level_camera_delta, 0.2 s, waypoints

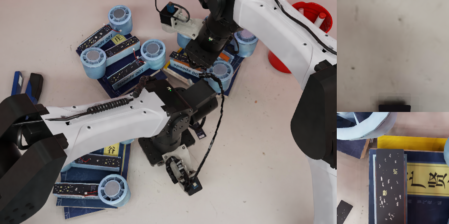R 70 609 431, -23 97 10, 53 4 85, 18. L 4 697 236, 1 100 1, -88 1 -48, 19. Camera 711, 1 90 44, 100 -1 0

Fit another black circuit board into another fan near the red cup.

R500494500501500500482 L495505498499500502481
